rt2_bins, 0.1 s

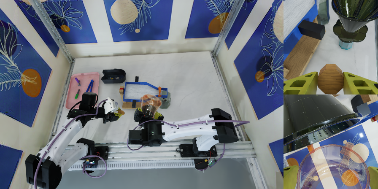R 161 -32 204, 91 6 -40, 11 91 39, 82. L 183 125 155, 22 -81 -54, -97 -26 0, 28. Camera -177 -33 935, 52 4 -86, -1 -100 -5

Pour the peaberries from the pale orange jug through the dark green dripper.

0 131 127 133 138 145 130 65 128 128 128 128 128 128 211
